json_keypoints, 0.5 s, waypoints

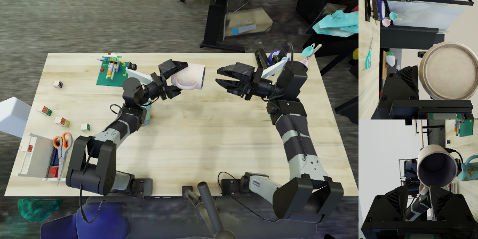R 348 -100 328, 41 91 -9, -4 -8 -100, 37. L 392 18 275, 51 -86 6, 4 9 100, 89. Camera -14 35 863, 36 0 -93, 0 -100 0
{"right": {"points": [298.8, -208.6, 339.2, 349.0, -97.2, 356.3, 346.5, -101.9, 299.7]}, "left": {"points": [331.1, 120.8, 268.4, 394.5, 22.6, 329.2, 390.4, 13.2, 220.9]}}

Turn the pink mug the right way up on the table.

{"right": {"points": [318.2, -158.4, 333.6, 368.7, -47.3, 350.7, 366.4, -51.7, 295.3]}, "left": {"points": [330.9, 120.4, 268.5, 395.3, 21.5, 318.7, 390.7, 14.1, 229.1]}}
